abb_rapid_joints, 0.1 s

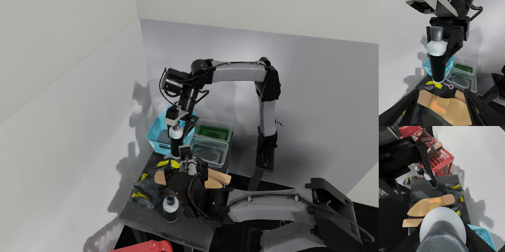R joints 22 104 108 -68 -34 -53, 351 8 255, 11 66 -74, 99 -14 2, 47. L joints -1 67 37 9 62 17, 299 89 233, 42 -89 -18, -90 -43 2, 85. Camera 156 517 821, 20 -70 -69, -96 -28 0
T_ROB_R: MoveAbsJ [22.4,103.8,107.8,-68.1,-34.1,-52.7], vmax, fine, tool0;
T_ROB_R: g_MoveTo 46.9;
T_ROB_L: MoveAbsJ [-1.4,66.7,37.1,9.2,61.9,17.3], vmax, fine, tool0;
T_ROB_L: g_MoveTo 85.2;

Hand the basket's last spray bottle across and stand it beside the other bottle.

T_ROB_R: MoveAbsJ [22.3,103.3,107.8,-70.1,-37.9,-54.0], vmax, fine, tool0;
T_ROB_R: g_MoveTo 3.9;
T_ROB_L: MoveAbsJ [-1.5,66.7,36.8,9.7,61.7,17.1], vmax, fine, tool0;
T_ROB_L: g_MoveTo 86.1;
